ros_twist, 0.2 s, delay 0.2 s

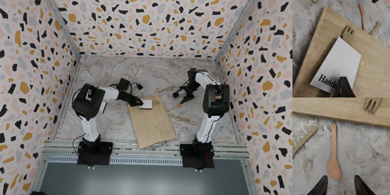R 319 -223 53, -18 38 -91, 89 45 1, 44. L 293 39 40, -2 -79 -61, -74 -40 54, 0. Camera -190 14 960, 50 -1 -87, 2 -100 2

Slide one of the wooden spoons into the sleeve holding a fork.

right_twist: {linear: {x: 0.000, y: 0.001, z: 0.002}, angular: {x: 0.00, y: 0.00, z: 0.00}}
right_gripper: {position: 0.045}
left_twist: {linear: {x: 0.000, y: 0.000, z: 0.000}, angular: {x: 0.00, y: 0.00, z: 0.00}}
left_gripper: {position: 0.000}
